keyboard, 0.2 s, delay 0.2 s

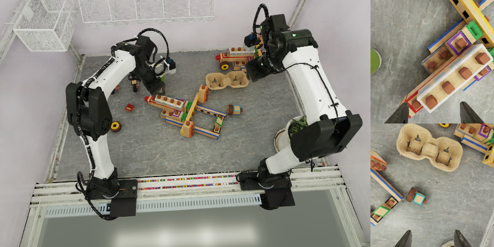R 242 579 512, -7 91 40, 91 -11 41, 45. L -122 695 538, 34 93 11, 48 -8 -87, 53. Camera 844, -2 88 47, 100 2 0

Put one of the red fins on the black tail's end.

L> a25 f3 s2 q5 j1
